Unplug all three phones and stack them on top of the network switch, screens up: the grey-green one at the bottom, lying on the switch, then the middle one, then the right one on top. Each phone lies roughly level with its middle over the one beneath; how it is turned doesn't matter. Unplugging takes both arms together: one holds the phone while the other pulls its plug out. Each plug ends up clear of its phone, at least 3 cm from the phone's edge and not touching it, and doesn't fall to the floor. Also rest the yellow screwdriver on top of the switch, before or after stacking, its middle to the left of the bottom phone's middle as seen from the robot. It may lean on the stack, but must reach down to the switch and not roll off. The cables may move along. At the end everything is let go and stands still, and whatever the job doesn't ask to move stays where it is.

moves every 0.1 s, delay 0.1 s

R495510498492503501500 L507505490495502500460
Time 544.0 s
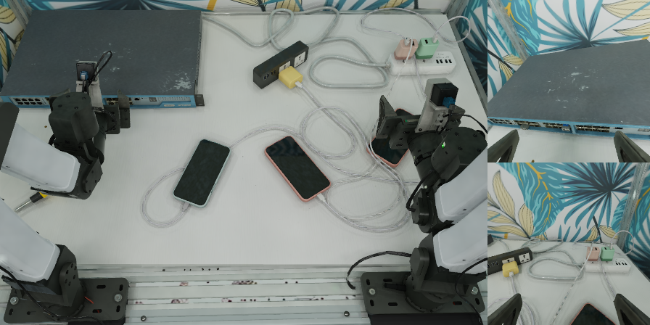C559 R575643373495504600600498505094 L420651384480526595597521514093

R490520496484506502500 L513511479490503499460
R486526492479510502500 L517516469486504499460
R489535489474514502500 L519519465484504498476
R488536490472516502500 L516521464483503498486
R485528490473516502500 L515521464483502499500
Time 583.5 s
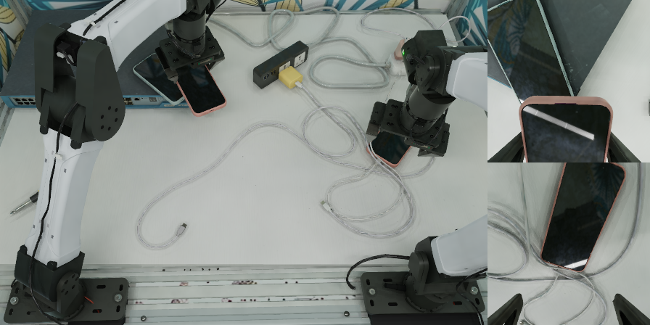C559 R573661357504599511593501463092 L468652398489597520589500546074

R517489545506514501500 L483506517496506496490
R516491542506513501500 L485510515495507497490
R518492544505513501500 L487513514495507497490
R514491538507511500500 L492515509494506497490
R511490533507509500500 L494515507494506497490
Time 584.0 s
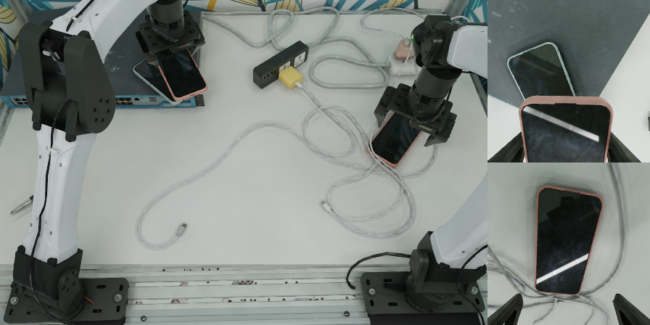C559 R580664366504600503585498448092 L458650406490597522590499544074

R508490531508507500500 L497513507495506496490
R509491532508506499500 L497513507495505496490
R509492532508506499500 L497513507495504496490
R509491530508505499500 L497514507496504496490
R509490531509505499500 L498514505495504496490
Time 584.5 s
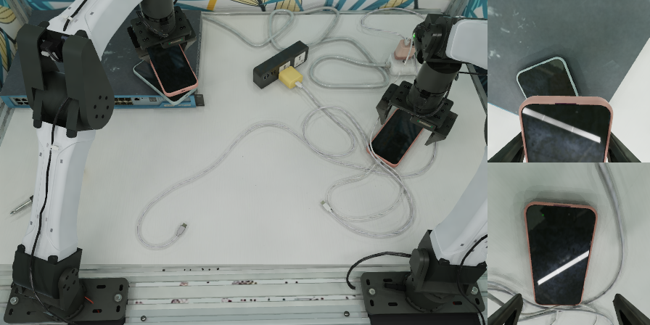C559 R582667369504600498581496442092 L454650409490597522590500543074

R509490530509505499500 L499514505495504496490
R509490530509505498500 L499514506495504496490
R507489529509504498500 L501515504496504496490
R506487528510503498500 L502515501495504496490
R505486526510502498500 L504514500495504496490
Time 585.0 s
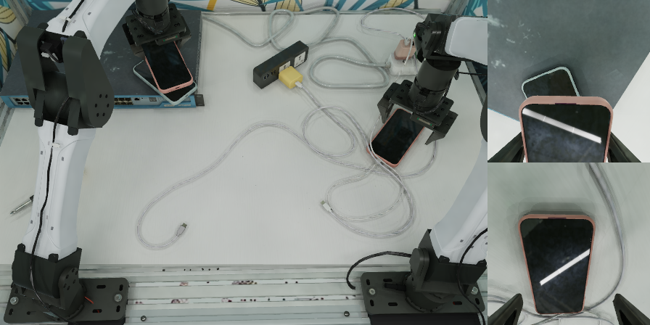C559 R583669370504600496579494438092 L451650411490597522591500542074

R505486526510501499500 L506514500495504496490
R505486526510501499500 L506514500496503496490
R505486526511501499500 L506514501496503495490
R504488523509501499500 L505513500496503496490
R503492515507501499500 L503510501497502497490
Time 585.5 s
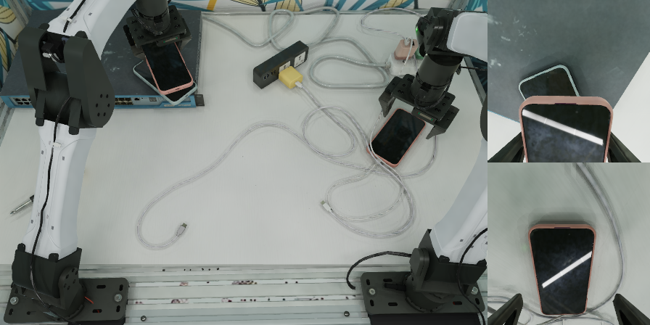C559 R584667374505600500578496437092 L452652411492598520591499541074

R502495510505500499500 L502504501
R501497505 L502497501
R501498502 L501495500
R500498500 L500496500
L499498499
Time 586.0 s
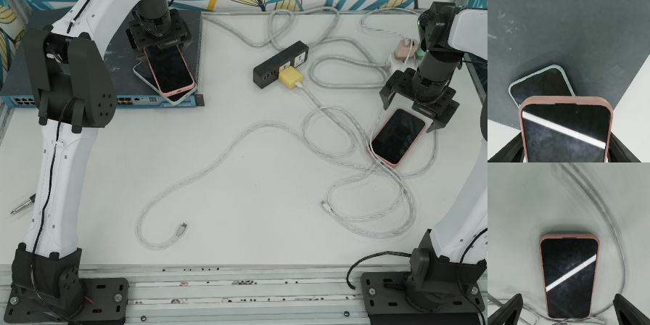C559 R584666377505600504578499437092 L453654411495598518592498539074

R500498499 L499498499
R500498498 L499498499
R500498498
R500498499
R500499498
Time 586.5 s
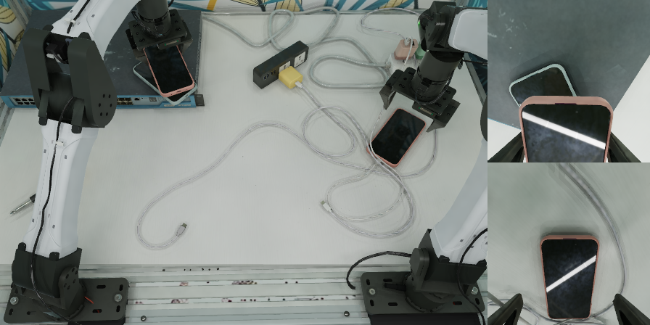C559 R585666377506600505578499437092 L453654411494598518592498539074

R499501498
R499501498
R500502498
R500502498
R499510498 L495503503
R498517498500501500500 L489508507499500501490
R498523500 L487512511
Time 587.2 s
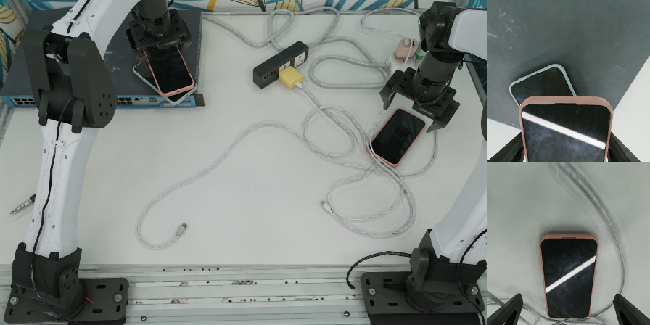C559 R585666376506600505578499437092 L452654411494598518592498539074

R498525503 L487517514
R500524505 L491523510
R500526504 L495527504496501502490
R500526501 L499524501497501502490
R499525499498500501500 L500522500497501501490
